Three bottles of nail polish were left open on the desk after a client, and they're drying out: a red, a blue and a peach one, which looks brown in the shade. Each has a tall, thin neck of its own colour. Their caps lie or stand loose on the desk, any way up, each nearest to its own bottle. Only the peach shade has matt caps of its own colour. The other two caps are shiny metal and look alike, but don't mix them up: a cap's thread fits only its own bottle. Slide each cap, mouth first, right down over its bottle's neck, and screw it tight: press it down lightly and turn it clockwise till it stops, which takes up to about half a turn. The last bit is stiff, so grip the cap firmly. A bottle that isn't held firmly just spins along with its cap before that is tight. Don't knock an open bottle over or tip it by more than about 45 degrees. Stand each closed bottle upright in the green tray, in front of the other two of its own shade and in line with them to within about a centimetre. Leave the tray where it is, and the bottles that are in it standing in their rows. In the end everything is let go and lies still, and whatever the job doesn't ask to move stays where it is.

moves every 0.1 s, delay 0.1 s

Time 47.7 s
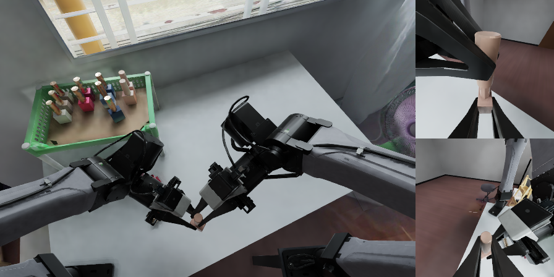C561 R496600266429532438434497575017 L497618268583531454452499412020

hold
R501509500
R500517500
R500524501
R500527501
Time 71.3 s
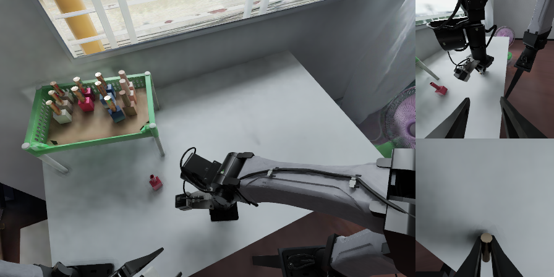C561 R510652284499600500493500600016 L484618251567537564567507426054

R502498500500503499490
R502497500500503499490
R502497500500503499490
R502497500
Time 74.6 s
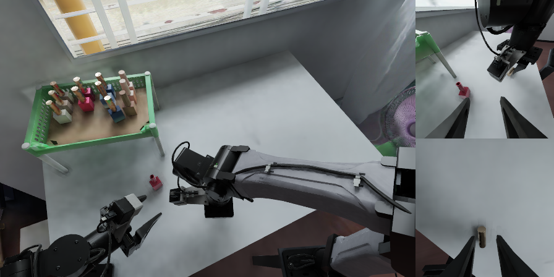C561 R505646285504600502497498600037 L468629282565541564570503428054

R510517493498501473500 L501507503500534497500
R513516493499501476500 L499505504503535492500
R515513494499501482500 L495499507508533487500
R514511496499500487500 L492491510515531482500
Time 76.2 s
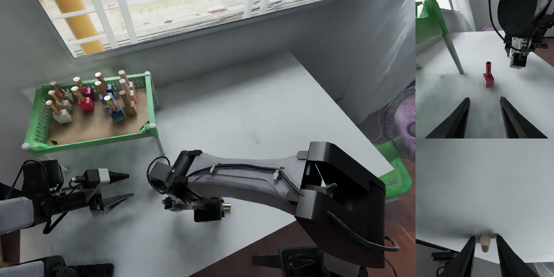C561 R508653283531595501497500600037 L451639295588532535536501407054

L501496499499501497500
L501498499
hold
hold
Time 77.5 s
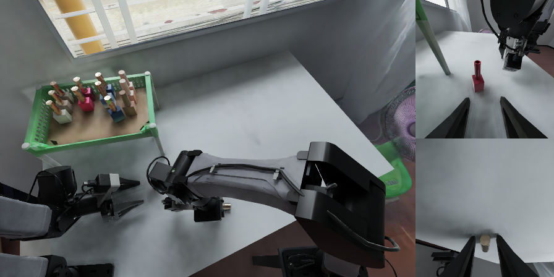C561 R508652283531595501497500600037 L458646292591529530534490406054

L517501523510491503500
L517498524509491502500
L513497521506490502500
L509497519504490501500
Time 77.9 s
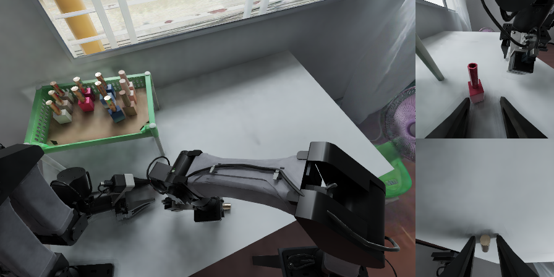C561 R508652283531595501497500600037 L464648294590529531534496406054

L503497517503491501500
L500497515503492501500
L498497513503493501500
L498497511504494501500
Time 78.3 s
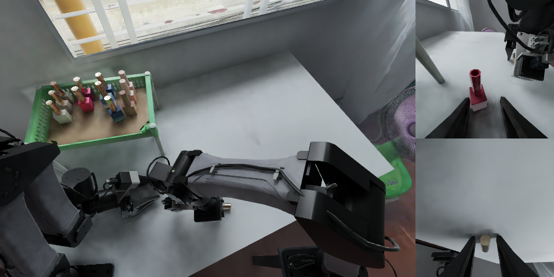C561 R508652283531595501497500600037 L466648296589529534537495407054

L498497510504495501500
L499498510504495501500
L499498508504496501500
L499498506503497501500
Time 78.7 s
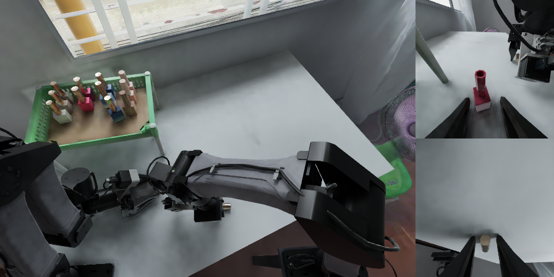C561 R508652283531595501497500600037 L466648298588529538540497409054

L499498504
L500498502
hold
hold
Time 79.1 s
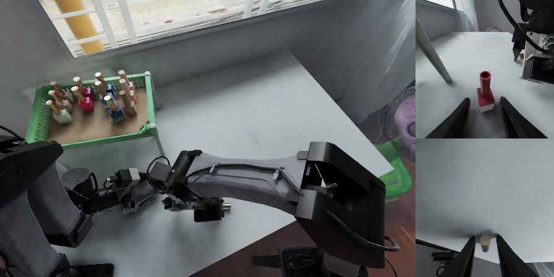C561 R508652283531595501497500600037 L465648299587529540542499409054

hold
R503495500
R506491500
R509492499
R511494499
R510498500
R509502499
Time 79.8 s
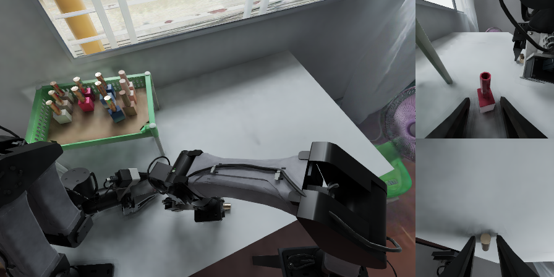C561 R509652283532595501497500600037 L465647299587529540542499409054

R507503500
R505501501
R504501501
R503500502 L500501498
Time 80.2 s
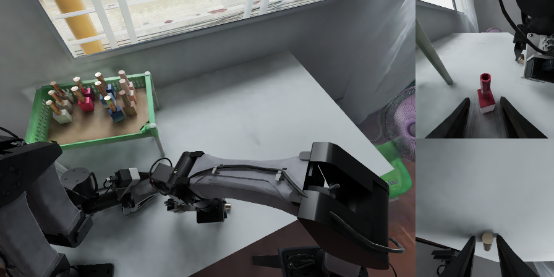C561 R510652283533594500497501600037 L465647299587529540542500409054

R503500502 L500501498
R503500502
R502500502
R500500502
R499500503
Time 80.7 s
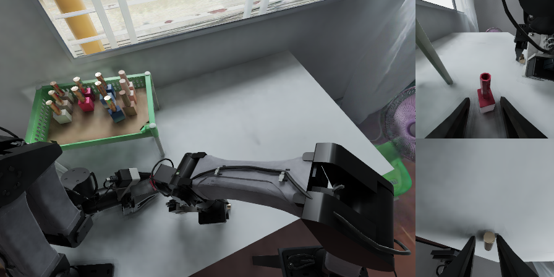C561 R511652282532595500496501600037 L465647299587529540542499409054

R498500503
R498500503
R499500502
hold
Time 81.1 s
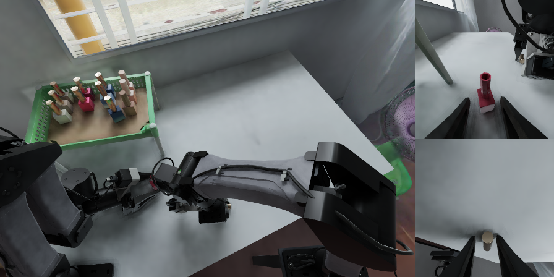C561 R511652283531595501496501600037 L465647299587529540542499409054

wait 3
R503496501
R506491501
R509493501
R511496501500501499500
R510503499
R507508499
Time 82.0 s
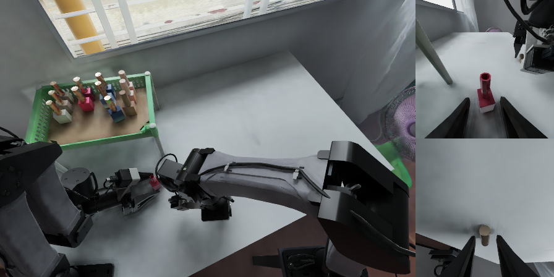C561 R513651284530595501497500600037 L465647299587529540542499409054

R503507499
R501504500
R501503500
R502502500
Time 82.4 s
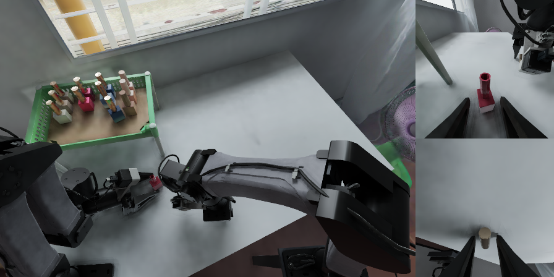C561 R513652284530596501498500600037 L465647299587529540542499409054

R503502499
R503502499
R503502499
R503502499
R503502499
R503502499
R502502499
R502502498
R502502498
R502502499
R502501499
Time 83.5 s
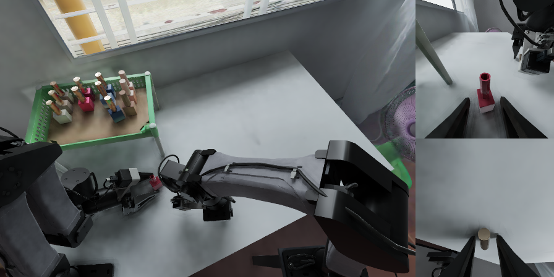C561 R513652284530595501498500600037 L465647299587529540542499409054

R502500499
R502500499
R501500498500500500462 L500501500500500500460
R501500498500500500462 L500501500500500500460
R500500498500500500485 L500501499500500500465
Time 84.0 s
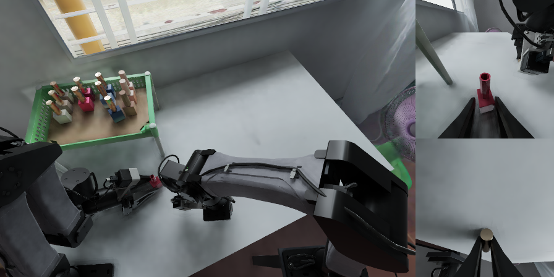C561 R513653284531595502497499600015 L466647299587529540542499409030

R499500497500500501485 L500501499499500500475
R500497497500500501485 L500500499500500500475
R500494498 L500499500500500500475
R500479497500499508490 L501493499500501500490
R499464496500497515490 L502486499
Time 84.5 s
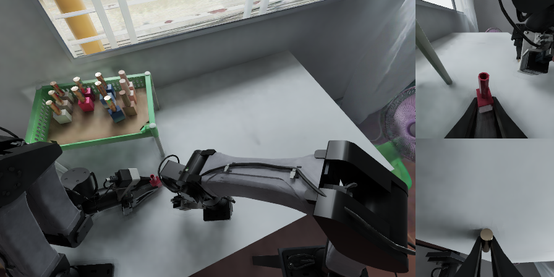C561 R514652284531595502497499600015 L466647299587529540542499409025

R496443494499494530490 L511476493500509500490
R491429495499493543490 L518473485498515500490
R489424493497491551490 L529475475496525501490
R483425492496488556490 L535479469494532503490
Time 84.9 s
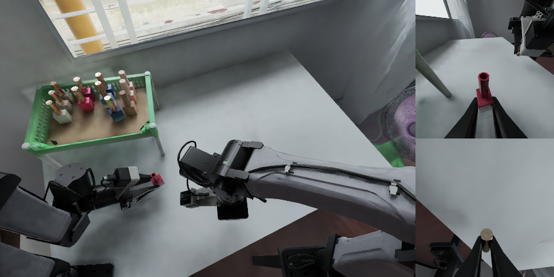C561 R517633283500600502494498600015 L471636296592526530530505405025

R479426490494485557490 L538481460493537504490
R477425489493483559490 L537480453492539504490
R475420487493482560490 L534478447493540504490
R475416485493481562490 L530476445493540504490
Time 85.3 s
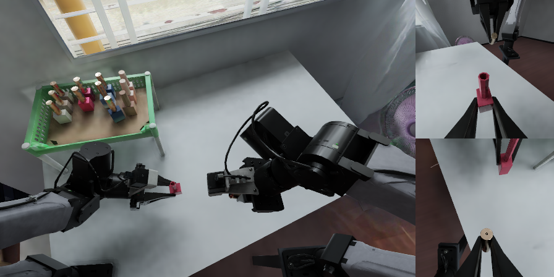C561 R518613282453588492488503599015 L485628286595529492490504401025

R475413481493480562490 L526474447494535503490
R477411478493480561490 L522474449494531502490
R471422469493476552490 L514484459493521503490
R466433462495473543490 L509490472493513503490
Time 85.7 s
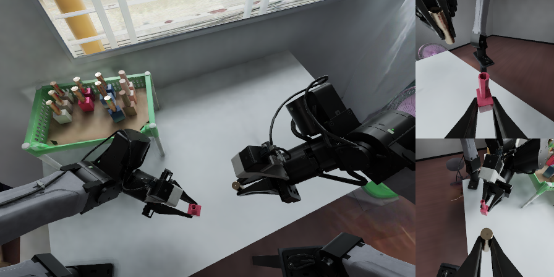C561 R514597280422559478478507597015 L495620274588530463460505409025

R461452461498471531490 L503495486494506502490
R458468464500470522490 L501495494495503501490
R463483478502474517490 L501494499497502500490
R469489490504478516490 L501494500497502499490
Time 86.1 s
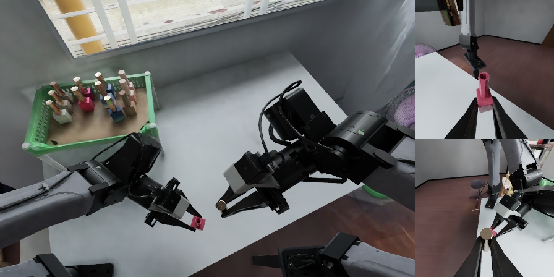C561 R504591267424540449449511585015 L496619268584531456453500412025

R478489496505483516490 L502493500497502499490
R484487496505486515490 L502493500498502499490
R491480494504490514490 L502494500
R494477493502493513490 L501497499
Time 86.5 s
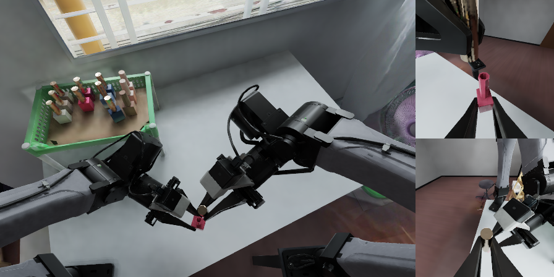C561 R499596268429538441438506578015 L497618269584530455452500412025

R496476493501496512490
R496477493500496510490
R496477494500497510490
R496477494500497510490
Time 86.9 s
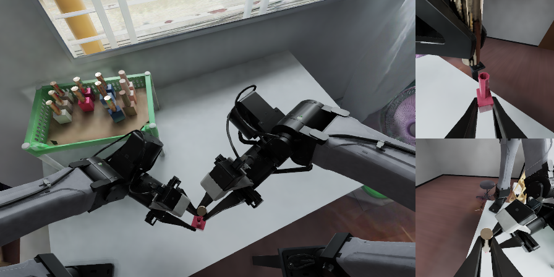C561 R498595268429537440437504578015 L497618268583530454452499412025

R497480495500498508490
R498483496500498507490
R499488498501499505490
R500492499501500503490
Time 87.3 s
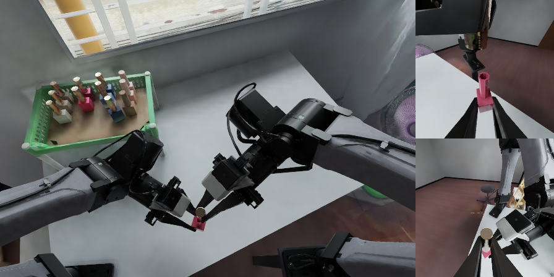C561 R498591267428532438435501576015 L497618268583530454452499412025

R500497499
hold
R499502501
R499503502
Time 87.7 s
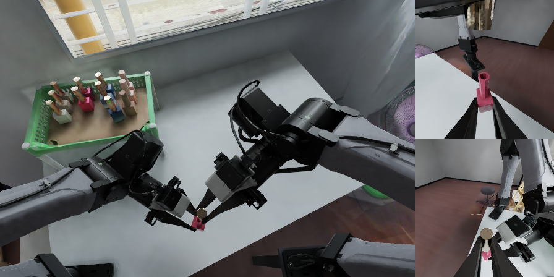C561 R498589266428531438435499576015 L497618268583530454452499412025

R499503502
R499503501
R499503502
R500503501
R500503501
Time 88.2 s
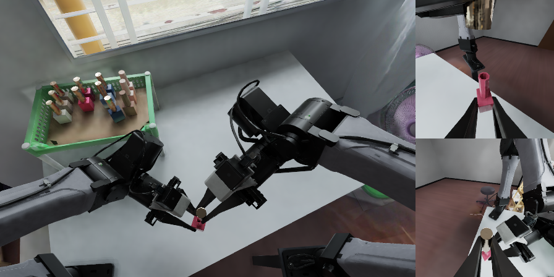C561 R498589266427531438435499576015 L497618268583530454452499412025

R500503501
R500503501
R500503501
R500503501
R500503501
R500503501
R501508500499500500490
R501513499
R502517498498500501490
R502516498498500503490
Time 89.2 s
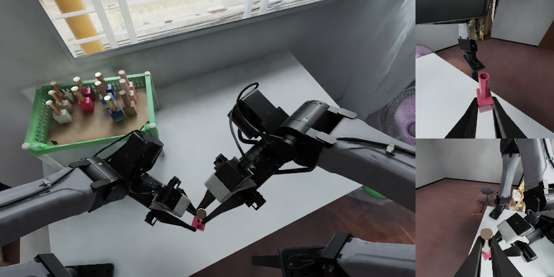C561 R498592266428531438435500576015 L497618268583530454452499412025

R501509499498500503490
R500502500499499504490
R500496500499499504490
R500496499499499503490
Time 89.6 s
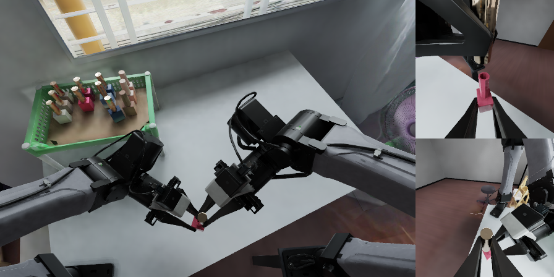C561 R498595265428531438435501576015 L497618268583530454452499412025

R500496499499499503490
R500496499499499503490
R500497500
hold
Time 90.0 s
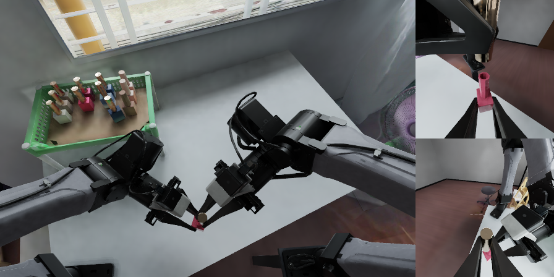C561 R498594265428529437435500576015 L497618268583530454452499412025

hold
hold
hold
hold
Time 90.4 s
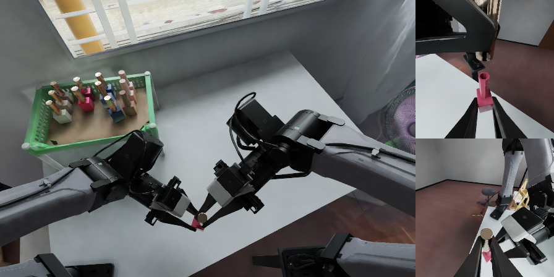C561 R498594265428528437434499575015 L497618268583530454452499412025

hold
R497505504
R495510507
R495511506
R497509504
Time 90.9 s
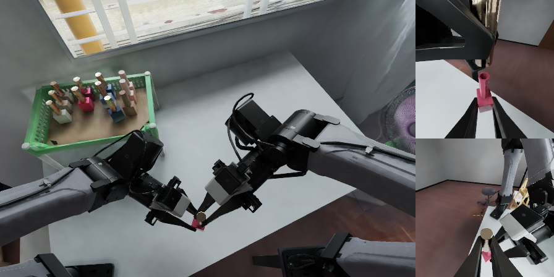C561 R498596266428528437434501575015 L497618268583530454452499412025

R499507502
R500509500
R501511500
R501512500
